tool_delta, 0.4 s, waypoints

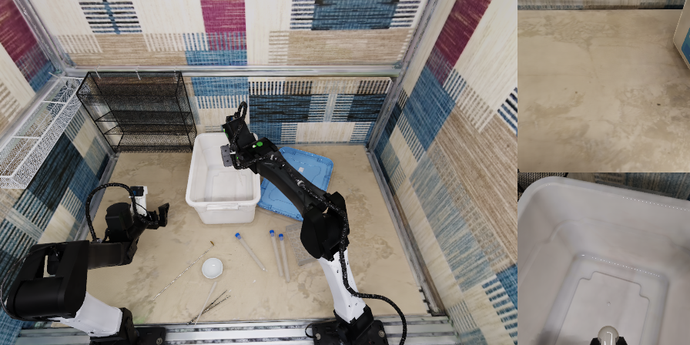R -90 662 626, -31 68 67, 93 9 35, 10. L -366 798 506, 11 43 89, 99 -6 -10, 94. Camera 886, 0 77 63, 100 0 0

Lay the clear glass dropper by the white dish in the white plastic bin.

R421499599493479490490 L500500500
